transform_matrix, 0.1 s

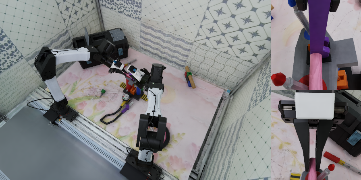R 339 -14 247, 14 93 -35, 94 -1 35, 12. L 361 58 193, 17 -84 -52, -94 2 -33, 11. Camera -131 -339 964, 46 30 -84, 54 -84 0
right matrix: -0.318 0.937 0.143 0.339 0.379 -0.013 0.925 -0.014 0.869 0.349 -0.351 0.247; gripper: 0.012
left matrix: -0.288 -0.943 0.169 0.361 -0.549 0.018 -0.836 0.058 0.785 -0.333 -0.522 0.193; gripper: 0.011

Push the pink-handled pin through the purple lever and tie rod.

right matrix: -0.472 0.856 0.212 0.330 0.385 -0.017 0.923 -0.012 0.793 0.517 -0.321 0.243; gripper: 0.000
left matrix: -0.286 -0.943 0.168 0.362 -0.549 0.018 -0.836 0.061 0.785 -0.331 -0.523 0.192; gripper: 0.000
